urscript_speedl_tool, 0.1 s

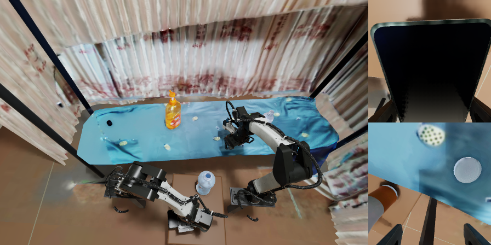R 270 848 425, -13 99 1, 88 11 46, 69. L 13 977 98, -10 100 -1, 13 1 -99, 80. Camera 1385, 2 83 55, 100 -2 0

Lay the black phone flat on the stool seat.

speedl(in_tool([0.032, 0.020, 0.019, -0.06, -0.06, 0.18]), a=5) # right
rq_move(64) # right
speedl(in_tool([0.019, 0.033, 0.057, 0.00, -0.02, 0.17]), a=5) # left
rq_move(146) # left
